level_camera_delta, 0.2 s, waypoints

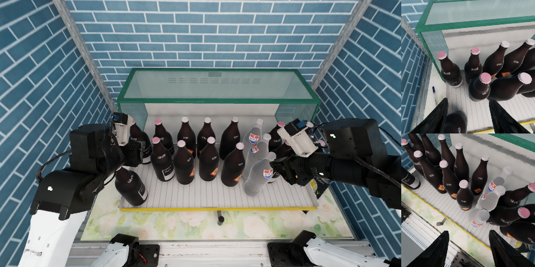R 234 411 255, -39 71 58, 82 -1 57, 59. L -207 435 325, 11 54 83, 99 1 -13, 60. Camera 798, 1 76 65, 100 -1 0

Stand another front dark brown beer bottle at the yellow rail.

R500500500500500500501 L521504509496507500501
